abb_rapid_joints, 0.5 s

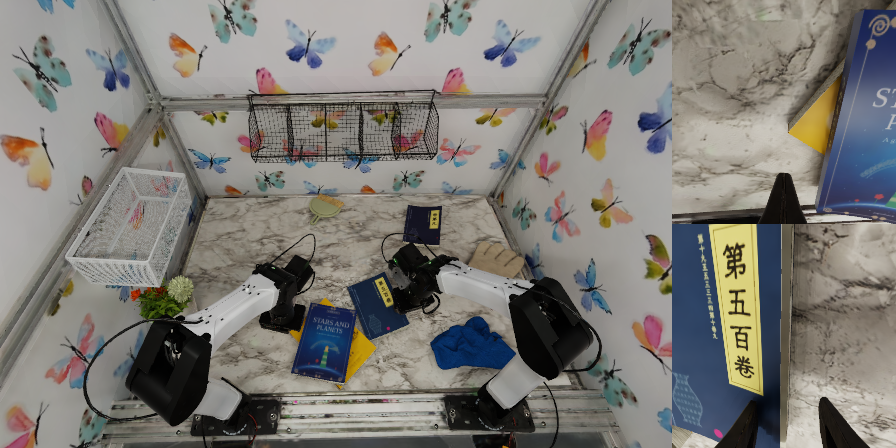R joints 34 96 57 -42 -3 14, 265 -134 40, 12 15 -98, 30 -95 -11, 43. L joints -31 83 54 -62 -2 -20, 195 195 71, -1 5 -100, -19 -98 -5, 0. Camera -122 64 878, 64 -1 -77, -2 -100 0
T_ROB_R: MoveAbsJ [33.5,95.9,57.4,-41.5,-3.1,13.8], vmax, fine, tool0;
T_ROB_R: g_MoveTo 42.6;
T_ROB_L: MoveAbsJ [-31.3,83.4,53.8,-62.0,-1.6,-19.7], vmax, fine, tool0;
T_ROB_L: g_MoveTo 0.0;

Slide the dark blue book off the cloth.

T_ROB_R: MoveAbsJ [38.0,93.2,57.5,-46.2,-0.1,18.8], vmax, fine, tool0;
T_ROB_R: g_MoveTo 42.3;
T_ROB_L: MoveAbsJ [-33.7,86.1,50.1,-53.6,0.5,-20.5], vmax, fine, tool0;
